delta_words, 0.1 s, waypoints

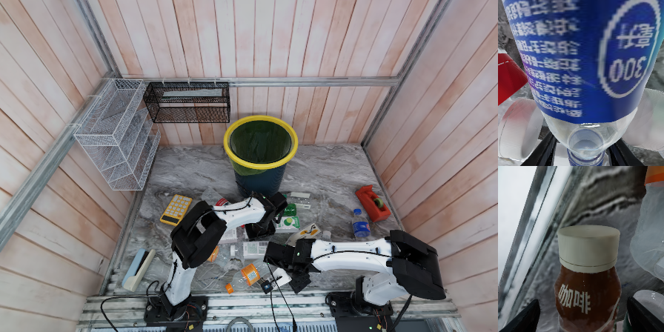R 138 860 222, -3 99 12, -54 -11 83, 81. L 37 869 358, -2 100 4, 96 1 29, 45. Camera 891, 0 77 63, 100 0 0

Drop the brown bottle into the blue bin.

R left 1 down 1 away 2 tipaway 0 close 16 L right 3 up 1 tipaway 1 close 1
